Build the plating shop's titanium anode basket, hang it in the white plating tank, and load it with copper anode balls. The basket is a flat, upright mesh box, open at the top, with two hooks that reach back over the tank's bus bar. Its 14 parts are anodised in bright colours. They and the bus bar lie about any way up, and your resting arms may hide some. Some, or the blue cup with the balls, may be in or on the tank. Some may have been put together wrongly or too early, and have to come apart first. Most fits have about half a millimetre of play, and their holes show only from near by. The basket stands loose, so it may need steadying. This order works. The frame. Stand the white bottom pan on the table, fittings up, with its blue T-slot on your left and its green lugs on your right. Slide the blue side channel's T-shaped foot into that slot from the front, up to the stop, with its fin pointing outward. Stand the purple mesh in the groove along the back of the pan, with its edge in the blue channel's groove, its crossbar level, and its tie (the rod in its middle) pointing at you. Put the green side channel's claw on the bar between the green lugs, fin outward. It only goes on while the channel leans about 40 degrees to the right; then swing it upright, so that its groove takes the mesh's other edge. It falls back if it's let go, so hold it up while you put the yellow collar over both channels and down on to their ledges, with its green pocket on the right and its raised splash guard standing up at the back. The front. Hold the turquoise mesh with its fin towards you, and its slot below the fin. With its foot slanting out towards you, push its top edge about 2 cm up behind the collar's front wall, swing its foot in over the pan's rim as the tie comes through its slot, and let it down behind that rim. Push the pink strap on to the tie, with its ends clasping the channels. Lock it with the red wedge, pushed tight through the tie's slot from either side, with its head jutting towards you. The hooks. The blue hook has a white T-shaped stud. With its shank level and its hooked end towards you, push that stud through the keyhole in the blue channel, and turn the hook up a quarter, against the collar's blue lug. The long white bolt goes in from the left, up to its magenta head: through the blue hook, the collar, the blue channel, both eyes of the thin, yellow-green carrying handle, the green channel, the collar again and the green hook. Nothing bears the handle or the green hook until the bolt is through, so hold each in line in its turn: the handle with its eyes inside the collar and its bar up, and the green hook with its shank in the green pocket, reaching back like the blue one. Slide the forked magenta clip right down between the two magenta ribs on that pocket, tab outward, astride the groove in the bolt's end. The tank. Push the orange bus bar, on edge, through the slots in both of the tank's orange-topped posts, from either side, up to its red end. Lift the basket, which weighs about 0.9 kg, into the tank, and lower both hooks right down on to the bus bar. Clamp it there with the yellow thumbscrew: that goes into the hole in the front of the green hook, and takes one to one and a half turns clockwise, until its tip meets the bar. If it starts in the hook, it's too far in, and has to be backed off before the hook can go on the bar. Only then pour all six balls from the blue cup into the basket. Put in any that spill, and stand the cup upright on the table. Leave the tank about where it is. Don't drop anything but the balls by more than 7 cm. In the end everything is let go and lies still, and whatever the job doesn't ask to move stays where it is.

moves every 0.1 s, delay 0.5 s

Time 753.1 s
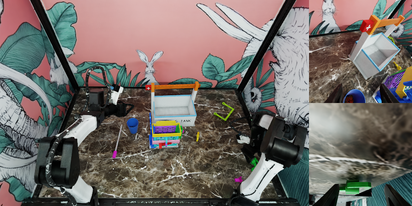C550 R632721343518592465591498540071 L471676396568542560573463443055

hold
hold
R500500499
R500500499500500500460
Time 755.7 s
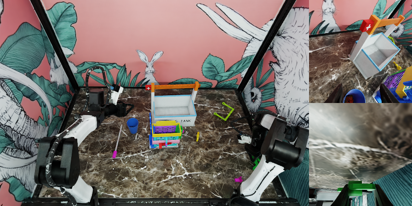C550 R631716342517592465591499541037 L471677396568542560573462443055

R465478512507489515490
R462475515509488515490
R460474515510488517490
R465477513508490515490
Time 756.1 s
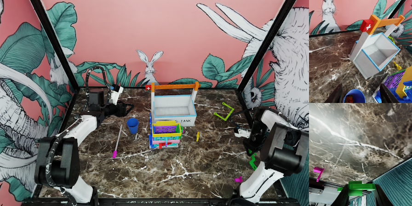C550 R623708345509596474587505549037 L471677396568542560573462443055

R462475514509489516490
R459474515509488517490
R464476513508489515490
R461474514510489517490
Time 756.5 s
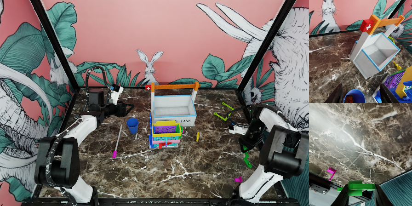C550 R614703349499598481580512558037 L471677396568542560573462443055

R458473514510488518490
R463475512509489516490
R459472514510488517490
R457471514511488518490
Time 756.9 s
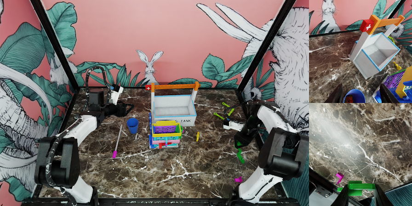C550 R604698353488598487572518567037 L471677396568542560573462443055

R462473513510490516490
R459472513511489518490
R457470514511488519490
R462472513510490517490
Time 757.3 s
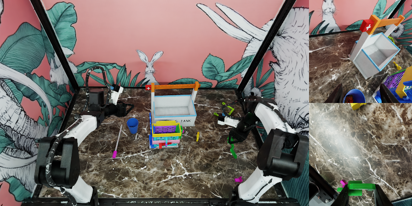C550 R595694356476597492562521575037 L471677396568542560573462443055

R459470514510489518490
R456470514510488519490
R461474512509489517490
R458475513509489519490
